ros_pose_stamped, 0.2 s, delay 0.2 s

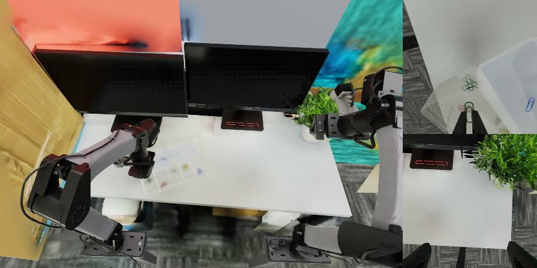R 284 -353 321, 47 0 -88, 1 -100 1, 92. L 233 232 74, -5 2 -100, 99 -16 -5, 8. Camera -100 22 838, 57 1 -82, 3 -100 1
right_pose: {position: {x: 0.2836, y: -0.3529, z: 0.3211}, orientation: {x: 0.970, y: 0.007, z: 0.243, w: 0.002}}
right_gripper: {position: 0.0920}
left_pose: {position: {x: 0.2328, y: 0.2321, z: 0.0736}, orientation: {x: -0.760, y: -0.649, z: 0.012, w: 0.025}}
left_gripper: {position: 0.0085}

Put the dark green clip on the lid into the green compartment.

right_pose: {position: {x: 0.2836, y: -0.3528, z: 0.3212}, orientation: {x: 0.970, y: 0.007, z: 0.244, w: 0.002}}
left_pose: {position: {x: 0.2361, y: 0.2298, z: 0.0828}, orientation: {x: -0.753, y: -0.658, z: 0.004, w: 0.007}}
left_gripper: {position: 0.0040}
